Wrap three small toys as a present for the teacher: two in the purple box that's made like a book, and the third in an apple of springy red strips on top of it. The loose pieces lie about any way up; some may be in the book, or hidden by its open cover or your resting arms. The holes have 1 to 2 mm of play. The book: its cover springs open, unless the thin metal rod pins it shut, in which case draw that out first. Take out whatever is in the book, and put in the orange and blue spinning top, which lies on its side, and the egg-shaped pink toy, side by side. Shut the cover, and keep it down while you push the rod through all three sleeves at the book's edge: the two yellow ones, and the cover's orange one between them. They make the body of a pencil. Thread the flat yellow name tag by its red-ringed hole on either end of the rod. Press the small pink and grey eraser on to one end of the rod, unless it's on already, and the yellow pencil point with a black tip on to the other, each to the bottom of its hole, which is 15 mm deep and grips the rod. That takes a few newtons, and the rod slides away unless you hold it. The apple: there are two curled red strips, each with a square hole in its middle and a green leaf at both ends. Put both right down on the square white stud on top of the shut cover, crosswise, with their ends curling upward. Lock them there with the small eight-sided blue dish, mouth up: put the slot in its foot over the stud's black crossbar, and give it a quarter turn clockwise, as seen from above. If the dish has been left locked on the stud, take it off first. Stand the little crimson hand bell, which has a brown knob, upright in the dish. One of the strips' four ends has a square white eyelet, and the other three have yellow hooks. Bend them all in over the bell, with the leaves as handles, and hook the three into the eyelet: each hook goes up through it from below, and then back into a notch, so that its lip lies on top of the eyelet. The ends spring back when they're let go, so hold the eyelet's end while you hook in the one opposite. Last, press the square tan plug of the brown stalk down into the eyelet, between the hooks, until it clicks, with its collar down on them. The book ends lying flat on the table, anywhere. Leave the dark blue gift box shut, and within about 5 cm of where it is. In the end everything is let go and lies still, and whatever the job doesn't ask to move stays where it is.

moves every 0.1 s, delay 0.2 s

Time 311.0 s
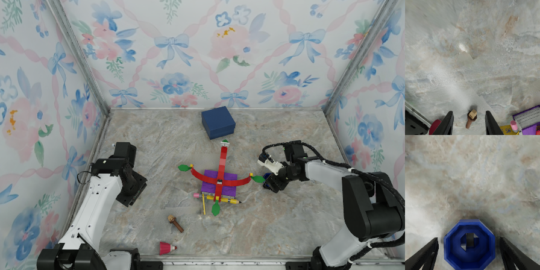C552 R567719363469591527567501574073 L442693335501599516552485584037

hold
R500500499500499500475
R500500499500499500475
R500500499500499500486
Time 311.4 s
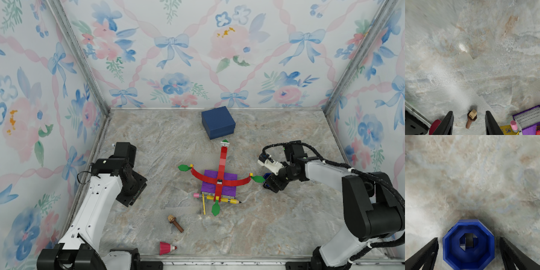C552 R567720363469591527568501574062 L442693335501599516552485584037

R500500499500499500495
R500500499500500500495
R500500499500500500495
R500500499500500500505
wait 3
R500493499
R501486499
R502479499
R503473500
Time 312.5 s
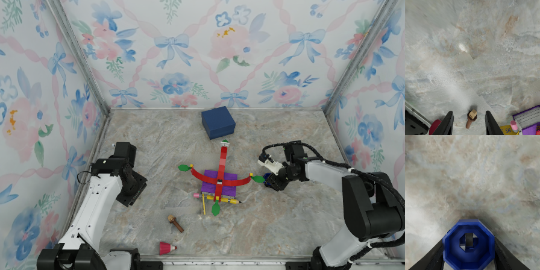C552 R567720363469591527568501574054 L442693335501599516552485584037

R502465505
R502460508503501500500
R502449507
R502440504
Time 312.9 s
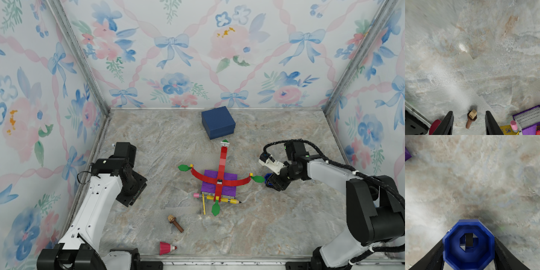C552 R567714362469592526567502574054 L442693335501599516552485584037

R500429502
R498424499501499500500
R486428493499495500500
R474434487497491499500
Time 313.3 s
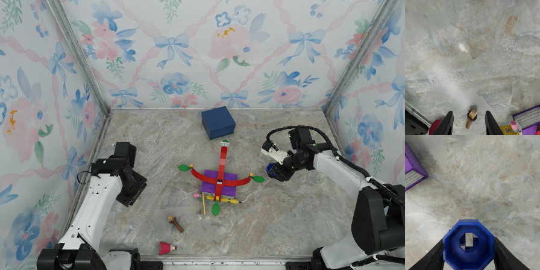C552 R567696365469590529567499574054 L442693335501599516552485584037

R459445482496487499500
R452454481496485499500
R454475483495486498500
R458490486494487498500
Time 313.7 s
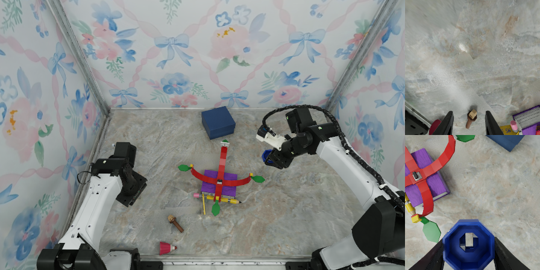C552 R554675363464589527556498583054 L442693335501599516552485584037

R462497489496488498500
R464503493497489499500
R463507495500489500500
R467508497501491501500
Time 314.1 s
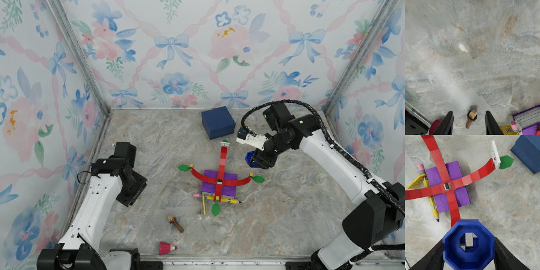C552 R539675359463591516542502591054 L442693335501599516552485584037

R467513501502491502500
R467518503502491502500
R471521503502492502500
R472527502501492502500
